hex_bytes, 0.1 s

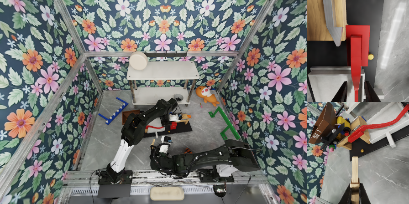R -1 764 263, -47 49 73, 74 67 2, 11. L 96 830 453, 13 99 1, 14 -1 -99, 29. Camera 908, 0 78 63, 100 0 0

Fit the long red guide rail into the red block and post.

800800800800800800FFF80180180F7F67F880AAE9
